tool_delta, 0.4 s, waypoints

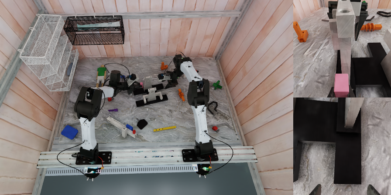R 116 928 627, -56 82 -9, -27 -8 96, 58. L -54 888 594, 91 32 25, 25 4 -97, 14. Camera 966, -1 87 49, 100 1 0

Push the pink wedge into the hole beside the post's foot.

R500501499499501500499 L484505509499498496486
